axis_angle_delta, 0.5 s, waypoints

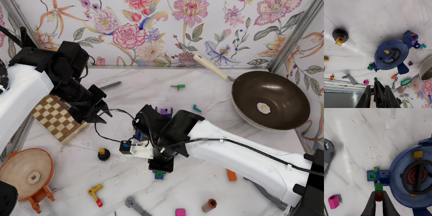R 221 17 116, 8 22 -97, 99 -9 6, 12. L 322 171 206, 5 -39 -92, 70 -64 31, 22. Camera 8 8 696, 58 -1 -81, 0 -100 1

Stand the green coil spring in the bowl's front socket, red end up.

right position: -1.2 -0.9 -5.8; rotation: -0.92 0.38 0.09 13.3; gripper: 0.0
left position: 0.4 5.2 -2.1; rotation: 0.87 -0.39 -0.30 18.4; gripper: 2.2
